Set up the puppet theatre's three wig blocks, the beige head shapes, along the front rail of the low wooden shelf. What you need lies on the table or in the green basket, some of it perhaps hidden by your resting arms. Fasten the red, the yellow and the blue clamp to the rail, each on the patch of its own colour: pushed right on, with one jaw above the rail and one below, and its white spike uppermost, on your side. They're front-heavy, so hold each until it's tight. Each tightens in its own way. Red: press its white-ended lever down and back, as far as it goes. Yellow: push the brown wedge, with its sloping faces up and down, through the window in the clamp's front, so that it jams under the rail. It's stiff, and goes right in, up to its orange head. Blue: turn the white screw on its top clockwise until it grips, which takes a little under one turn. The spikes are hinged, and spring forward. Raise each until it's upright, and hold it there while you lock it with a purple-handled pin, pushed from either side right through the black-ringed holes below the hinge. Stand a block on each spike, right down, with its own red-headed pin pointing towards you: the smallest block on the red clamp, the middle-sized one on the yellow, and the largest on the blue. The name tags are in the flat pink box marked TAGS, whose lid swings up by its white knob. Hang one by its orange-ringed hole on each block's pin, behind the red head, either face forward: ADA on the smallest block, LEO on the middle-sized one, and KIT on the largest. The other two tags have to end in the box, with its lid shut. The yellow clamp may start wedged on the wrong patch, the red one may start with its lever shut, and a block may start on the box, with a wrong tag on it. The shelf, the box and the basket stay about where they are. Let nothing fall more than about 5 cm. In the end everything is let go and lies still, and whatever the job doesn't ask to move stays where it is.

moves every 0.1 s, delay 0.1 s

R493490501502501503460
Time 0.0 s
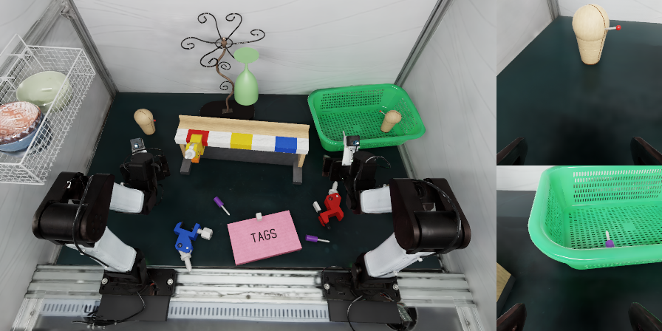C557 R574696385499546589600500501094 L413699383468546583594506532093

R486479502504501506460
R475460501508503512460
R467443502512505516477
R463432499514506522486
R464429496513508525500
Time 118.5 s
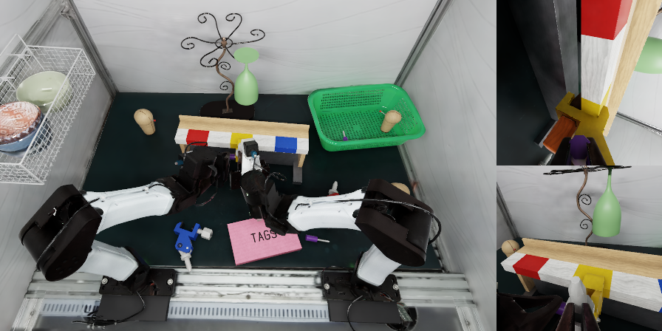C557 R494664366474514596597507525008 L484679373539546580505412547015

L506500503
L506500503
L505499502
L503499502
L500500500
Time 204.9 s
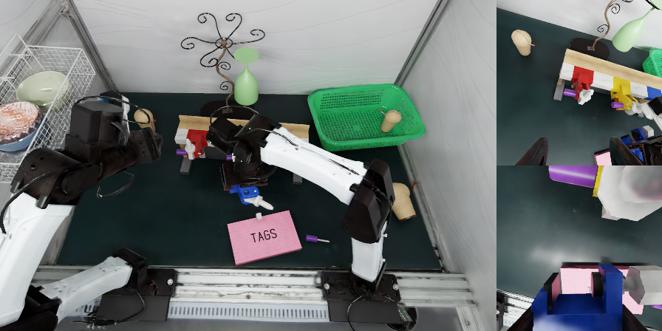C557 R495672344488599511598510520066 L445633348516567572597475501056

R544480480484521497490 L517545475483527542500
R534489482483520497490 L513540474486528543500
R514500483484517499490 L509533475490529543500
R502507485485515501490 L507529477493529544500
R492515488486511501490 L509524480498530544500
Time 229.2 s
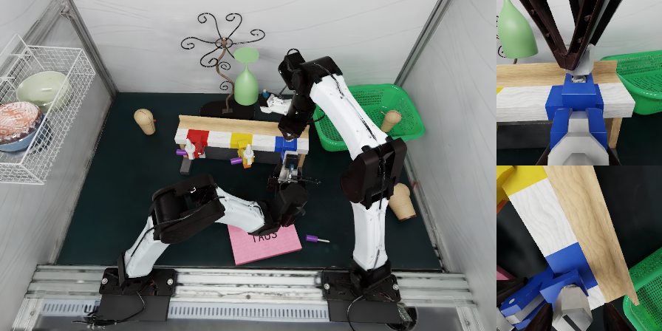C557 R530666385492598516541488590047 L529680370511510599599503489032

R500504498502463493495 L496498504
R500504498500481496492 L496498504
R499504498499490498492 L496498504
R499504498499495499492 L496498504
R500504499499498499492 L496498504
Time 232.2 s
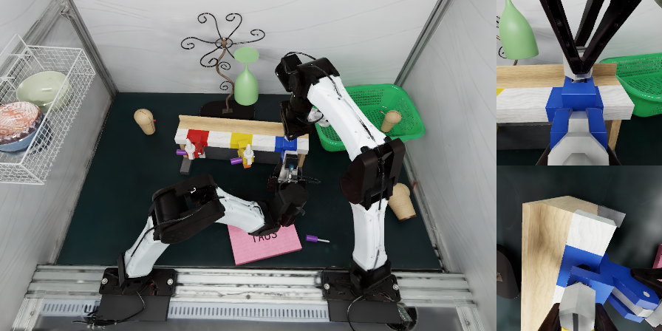C557 R530666384494599515514516402030 L529679370510509599599502489032

R502502501498510502500 L496501504
R502502501498508502500 L496501504
R502502501498506501500 L496501504
R502502501499504501500 L496501504
R502502501 L496501504
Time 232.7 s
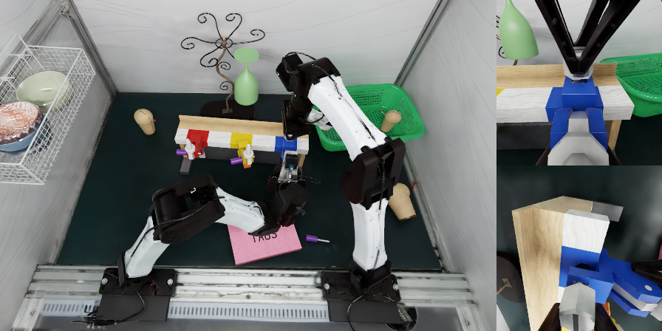C557 R530666384492599514504515401029 L529679370510509599599502489032

R502502501 L496501504
R502502501 L496501504
R502502501 L496501504
R502502501 L496501504
R501502501 L496501504
R501502501 L496501504
R501502501 L496501504
R501502501 L496501504
R501502501 L496501504
R501502501 L496501504
R501502501 L496501504
R501502501 L496501504
R501501501 L496501504
R501502501 L496501504
R501501501 L496501504
R501502501 L496501504
R501501501500499499519 L496501504
R501501501500499499519 L496501504
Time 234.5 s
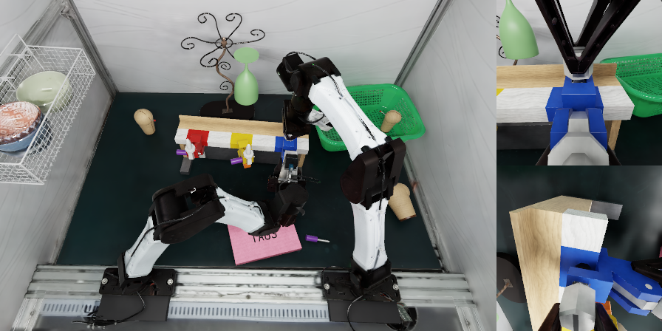C557 R530666384492599514502515401032 L529679370510509599599501489032

R500501499499499499512 L496501504
R496498493 L496501504
R495496493 L496501504
R497496494 L496501504
R497496494501479498500 L496501504
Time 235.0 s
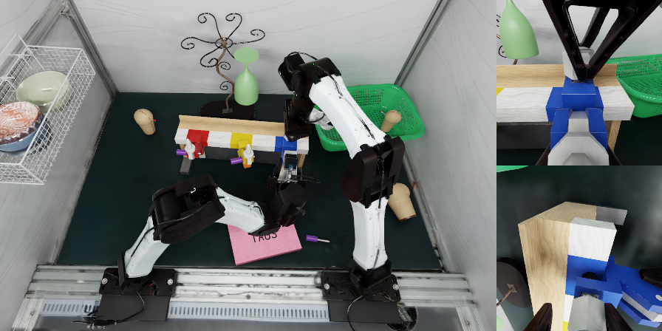C557 R532668386493599515501515401047 L529679370510509599599501489032

R497496495503459495500 L496501504
R497496496504443492500 L496501504
R497496496505434491500 L496501504
R497496496505430490500 L496501504
R497496497506428490500 L496501504
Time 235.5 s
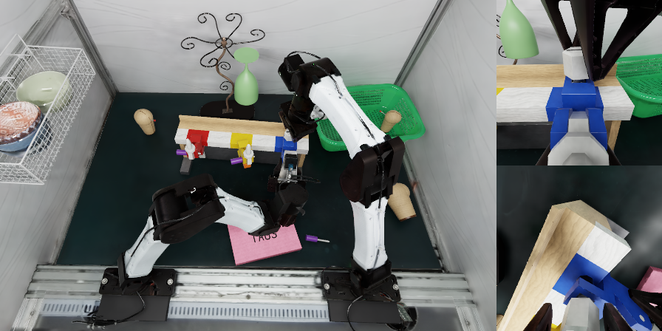C557 R532668385494599514549515414047 L529679370510509599599501489032

R496496497504447493495 L496501504
R496496498503466496495 L496501504
R496496498502482499492 L496501504
R497495499502490500492 L496501504
R496495499501494501492 L496501504
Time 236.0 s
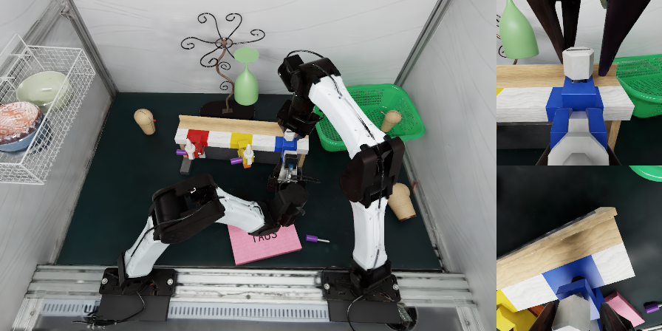C557 R531668385494599514585512449039 L529679370510509599599501489032

R497495499501496501492 L496501504
R498496498501498501492 L496501504
R499497498500499501492 L496501504
R500497498500500501492 L496502504
R500497498500500501495 L496501504
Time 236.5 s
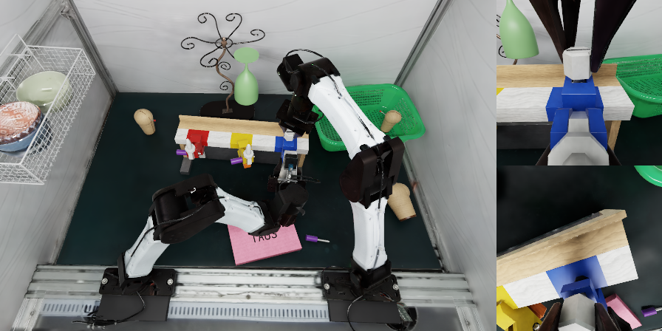C557 R531667385494599515588513453030 L529679370510509599599501489032

R500498498500500501495 L496501504
R500498498499512503506 L496501504
R500498498498524504500 L496501504
R500498498497535506500 L496501504
R500498498496542508500 L496501504
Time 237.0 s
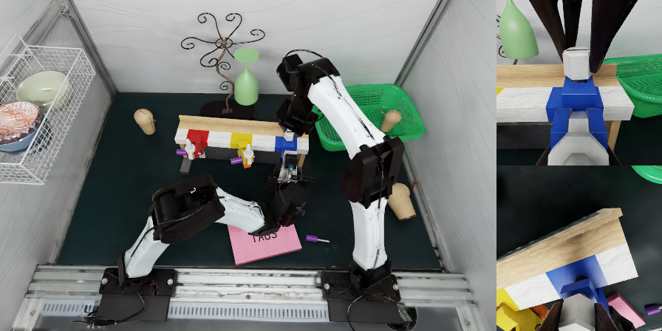C557 R531667385495599515584513447030 L529679370510509599599501489032

R500498498497534507500 L496502504
R499498498498524506500 L496502504
R498498498498515505500 L496502504
R498498499499511505500 L496502504
R498497499499509504500 L496502504
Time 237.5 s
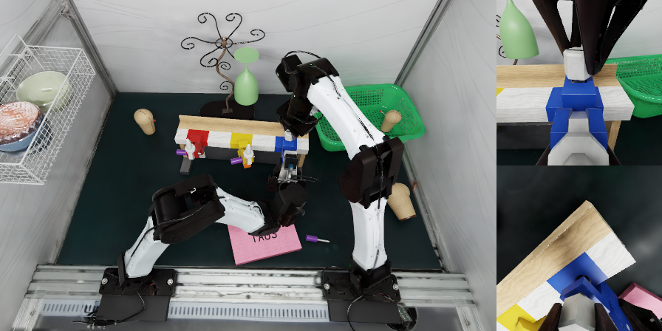C557 R531667385496599515567514427030 L529679370510509599599501489032

R497497499499508504500 L496502504
R497497499499506504500 L496502504
R497498499499504504500 L496502504
R497498499499502503500 L496502504
R497498499499501503500 L496502504
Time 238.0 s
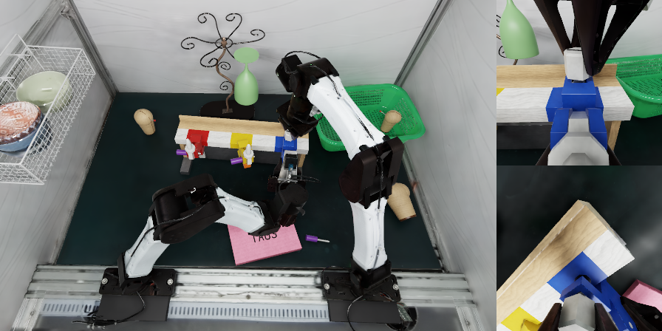C557 R531667385496599515562514423030 L529679370510509599599501489032

R497498499 L496502504
R497498499 L496502504
R497498499 L496502504
R497498499 L496502504
R497498499 L496502504
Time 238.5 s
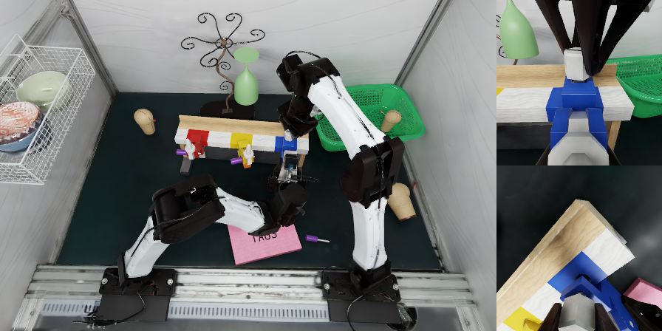C557 R531667385495599514561514422030 L529679370510509599599501489032

R497498499 L496502504
R498498499 L499501501
R498498500 L502501498500501501490
R499498500501499501518 L502501498500500501525
R499498500501499500518 L501501498500500501525
R502499502502499498512 L501502498499500501522
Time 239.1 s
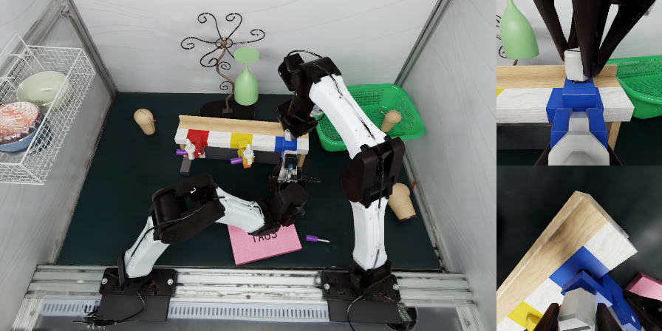C557 R529666384489599512559516421041 L528678371510508599600499490044

R508503504503499494500 L506507493498502504500
R509505505503499493500 L510509489497504506500
R509505505503499493500 L511509488497504506500
R507496504506499495500 L509510490497504506500
R504487503509499499500 L508509492497504506500
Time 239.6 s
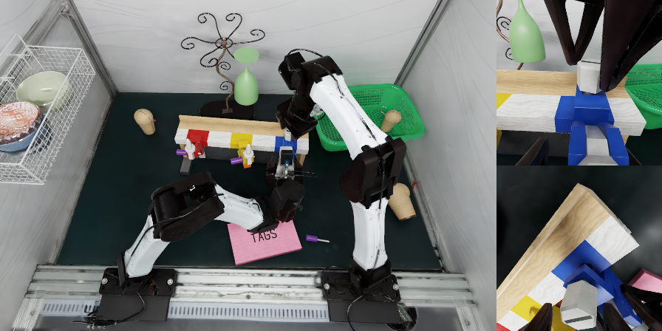C557 R529666384489599513559517421047 L527677372507506600600497493055

R502477497511497502500 L505507481498503505500
R500470494513494503500 L501504471498502504500
R501467485514488502500 L490491454
R501469480514483500500 L476479444498499501500
R503474470513476496500 L457465444498497499500
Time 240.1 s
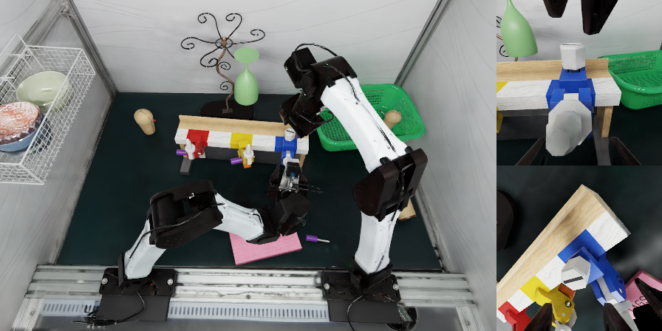C557 R530656379486596525563528428047 L529678361513509599599503487055

R504477465512471493500 L445459449498495498500
R507483459510467490500 L431465459498494500460
R509487456509464488500 L425474466498494504460
R513495453508461485500 L419481484495495508471
R515499452507459484500 L416483500493495511492
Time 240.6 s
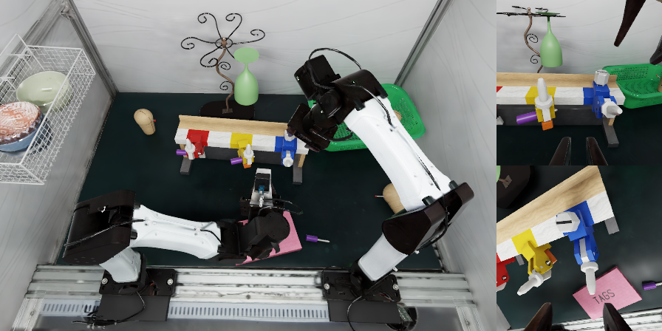C557 R532645361481593532586531460047 L508658342514511598599495487014

R515510454505456481500 L416484515489496512500
R514517458504454480500 L417490524485497515500
R511530464502452478500 L420496523480500516500
R508537470500451478500 L425498518477503516500
R505545477498451478500 L427497506475506512500
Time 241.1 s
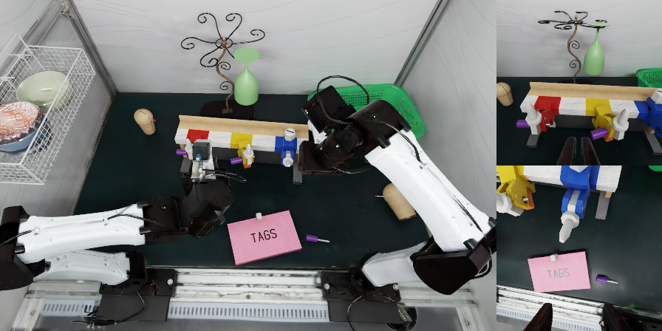C557 R536649341484595527598512514047 L475644350505522597600497495008

R502550482497451478500 L427498495475507509500
R500557487495451479500 L434510482474509507500
R498561489494451480500 L443519474473511505500
R499564489492452481500 L462534480473512501500
R501568488489452481500 L477541489475512497500
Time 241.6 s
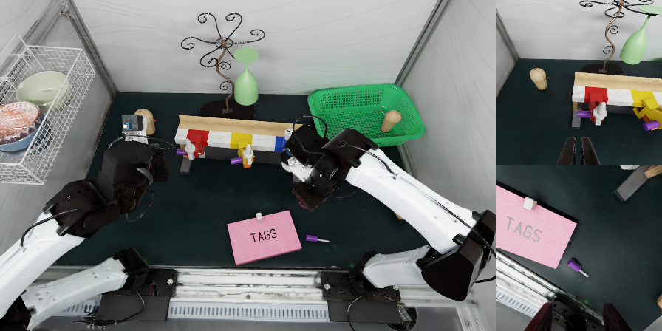C557 R538670330499599512573493567047 L442637350502544590600496499008

R505569485487452482500 L490551507478512492500
R510568483486453484500 L495554521481512487500
R511559486488462488500 L498551526486511486500
R510551490491471492500 L502538527493511486500
R504533497495482496500 L508517519500511490500
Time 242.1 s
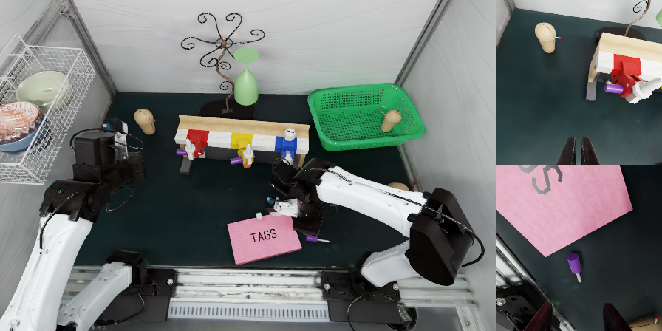C557 R542695322518598499527497596047 L429656353506567574599486504008

R501519500497490499500 L510503513504510493500
R498509502499495499500 L509496509505507496500
R500507500498497499500 L506499507504505498500
R503507498497498498500 L503501505502503499500
R504507496497499497500 L502502505502502500500
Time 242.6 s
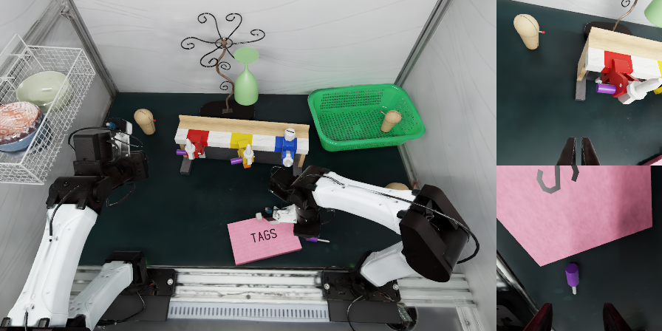C557 R542700323517598500516497599047 L431658356517566573598479496008

R504506496497500497500 L501503504
R503504497498500498500 L500503503
R501502498 L500502502
hold
hold
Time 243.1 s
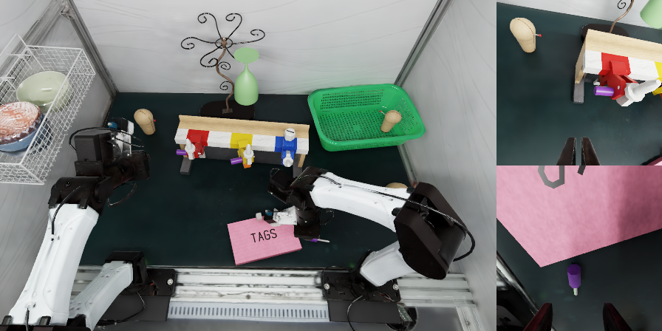C557 R543701322520598498515499599047 L432658357519564574598479494008

hold
hold
R502504498499499500500
R504508496499498499500
R505515497
R504519499
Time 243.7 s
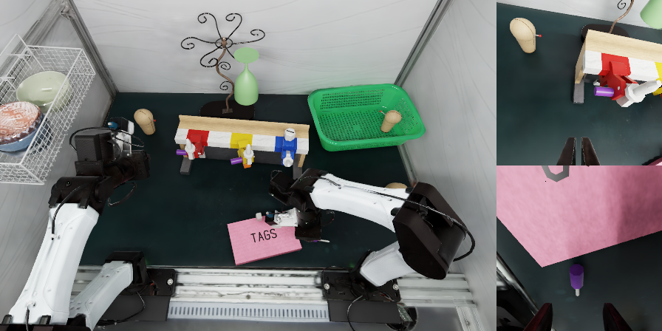C557 R544703321521598497514500599047 L432658357519564574598479494008

R501515502
R500514503
R499513505
R500515504
R500513504
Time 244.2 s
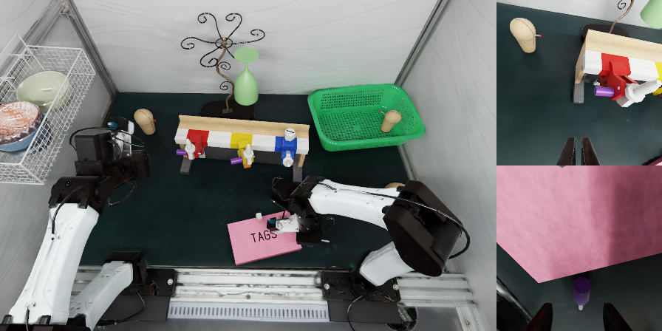C557 R546709319521598497512501599047 L432658357519564574598479494008

R499509504
R499507505
R500508504
R502509503
R502509503
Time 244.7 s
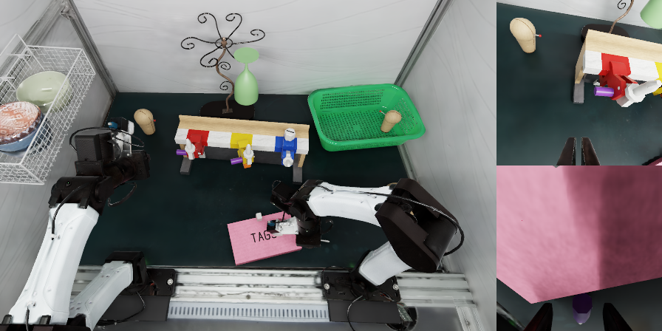C557 R546713320521598497512501599047 L432658357519564574598479494008

R501506504
R500503504
R500501504
R501501503
R501501503
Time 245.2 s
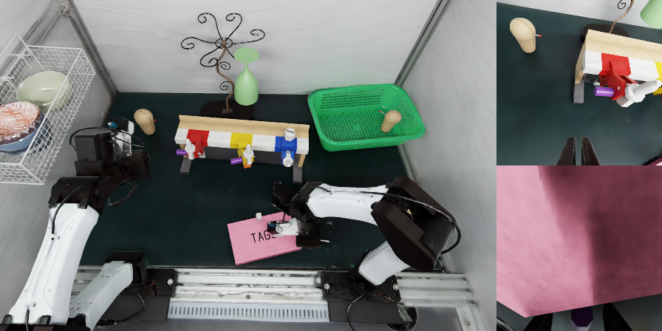C557 R546715320520598497512500599047 L432658357519564574598479494008

R501500502500501500460
R501500502500501500460
R501500501500501500473
R500500501500500500486
R500500501500500500486
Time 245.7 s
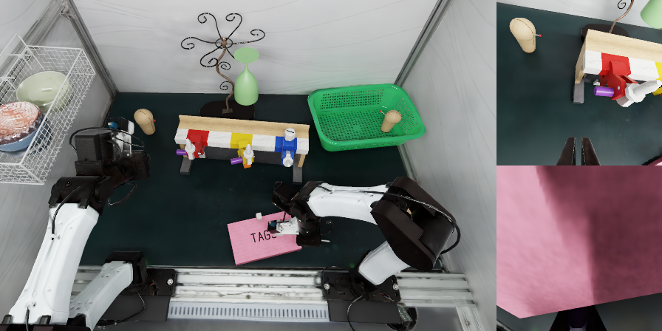C557 R546715320520598497513500599016 L432658357519564574598479494008

R500500500500500500486
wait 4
R499491501
R499482500
R500467501500506501490 L506496510502502501500
R501453502501512502490 L513491520504503502500
R505452501501526503490 L527482535509504504500
R509458497500538502490 L538471549515504504500
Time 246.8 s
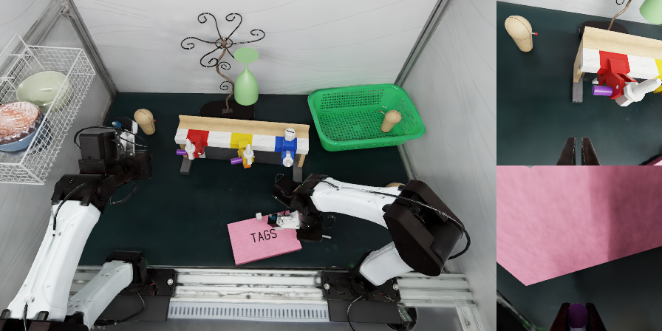C557 R546707322519598498519498598015 L435660359520566572598480491008

R513467493498547501490 L548459555521502503500
R511470492497551502490 L552452556525500500500
R508470493498553503490 L558448550527498497500
R506470494498554503490 L562449545527497494500
R504471495498554503490 L568451536525497491500
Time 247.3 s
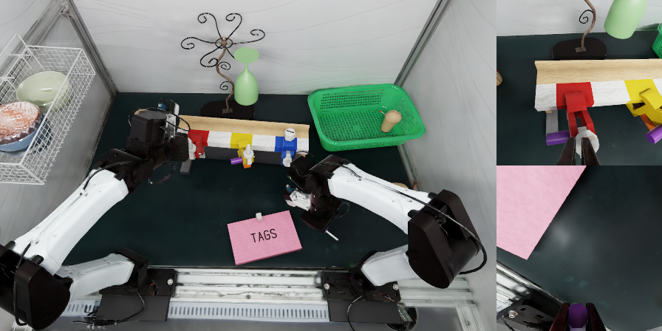C557 R550696324513599490568499573015 L457657374522558578597489480007

R502472496497555503490 L579452528524501487500
R500473500497555502490 L575454518523498485500
R498473503497555502490 L571455512522497484500
R496474507496555502490 L572458502520497482500
R495476510495555502490 L571461496519496481500
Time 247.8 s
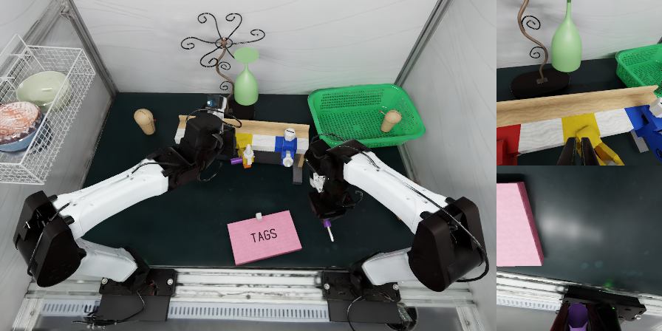C557 R553687326502599483599501515015 L490651378533540585594486470007

R493479515493554501490 L569466486517496481500
R492481519492554501490 L567470480515496480500
R491483524491554501490 L561476473512496480500
R491485528491555501490 L555480470511496481500
R491488533490554501490 L546488468509496483500
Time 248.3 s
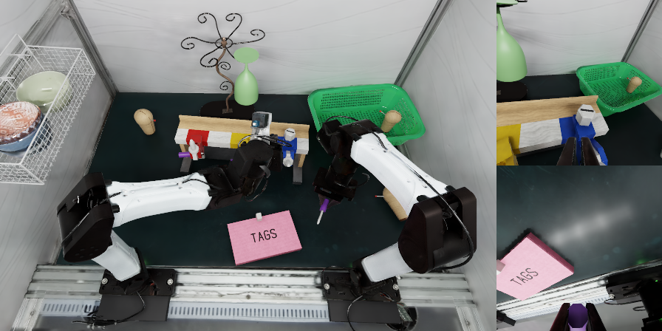C557 R552681335488597481587501451015 L520649366541523588590478463007

R491490537489554501490 L539494467508495485500
R493492541489554501490 L529503468507494490500
R494494542488554502490 L522510469506494494500
R496496543487554502490 L505518482505493501500
R497497544487553502490 L490526494504492508500
